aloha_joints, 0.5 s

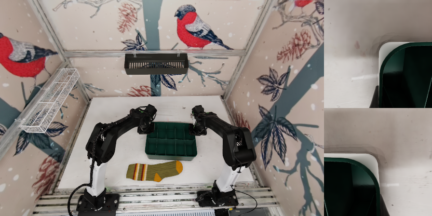R joints 10 103 69 -44 -2 15, 359 -235 61, 20 7 -98, -7 -99 -9, 3. L joints -33 119 92 -51 -2 -30, 374 64 63, 19 -9 -98, -7 -99 8, 3. Camera -125 0 881, 66 -3 -75, -3 -100 1
[-0.579, 2.075, 1.613, -0.896, -0.027, -0.518, 0.03, 0.176, 1.789, 1.206, -0.775, -0.031, 0.263, 0.03]

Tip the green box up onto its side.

[-0.583, 1.876, 1.561, -0.807, -0.151, -0.491, 0.00, 0.228, 1.597, 1.232, -0.742, 0.046, 0.276, 0.00]
